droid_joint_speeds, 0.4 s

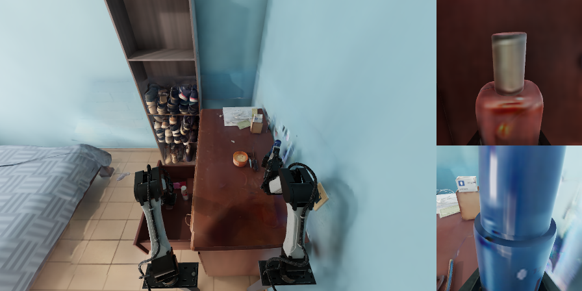R joints 0 124 53 67 20 1, 534 -287 110, 94 -35 -7, -35 -94 1, 46. L joints 17 145 75 -15 1 18, 384 344 -178, 10 1 -99, -2 -100 -1, 39. Camera -96 43 839, 70 -1 -72, -2 -100 0

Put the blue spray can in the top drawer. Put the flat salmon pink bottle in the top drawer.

[0.00, 0.00, 0.00, 0.00, 0.00, 0.00, 0.63, 0.00, 0.06, 0.02, 0.00, 0.00, 0.00, 0.70]
